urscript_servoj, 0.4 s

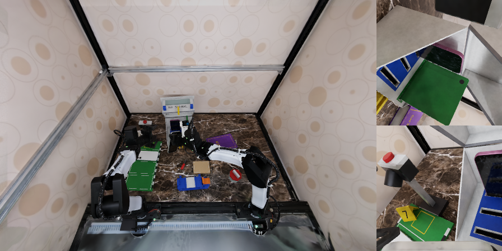R joints 52 111 76 14 8 32, 374 132 199, 68 65 -34, 48 -75 -46, 71. L joints 7 78 46 1 35 -85, 392 255 193, 76 -49 -42, 48 -1 88, 94. Camera -130 60 887, 64 -1 -76, -1 -100 0
servoj([0.9025, 1.9378, 1.3319, 0.2503, 0.1386, 0.5544]) # right
rq_move(63) # right
servoj([0.1299, 1.3625, 0.7942, 0.0141, 0.6137, -1.4795]) # left
rq_move(1) # left

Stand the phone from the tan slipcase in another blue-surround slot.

servoj([0.9675, 2.0005, 1.4899, 0.2405, 0.4916, 0.3328]) # right
rq_move(92) # right
servoj([0.1305, 1.3757, 0.7988, -0.0412, 0.6001, -1.4924]) # left
rq_move(0) # left
